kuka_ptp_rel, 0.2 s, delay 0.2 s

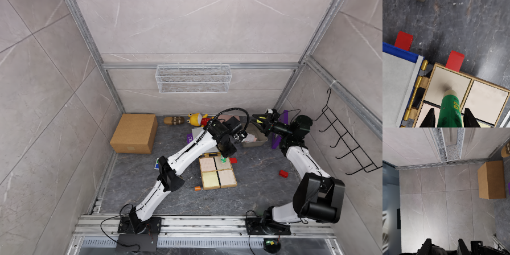R joints -14 85 58 37 -75 105, 388 -238 355, 48 88 4, -7 9 -99, 27. L joints -55 136 153 -86 4 8, 287 -120 218, 16 -33 -93, -89 -45 0, 29. Camera -122 54 892, 65 1 -76, 1 -100 0

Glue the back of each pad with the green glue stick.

R: GRIP(0.0)
L: PTP_REL {A1 -0.11, A2 0.39, A3 0.57, A4 -0.31, A5 -0.10, A6 -0.08}
L: GRIP(0.0)
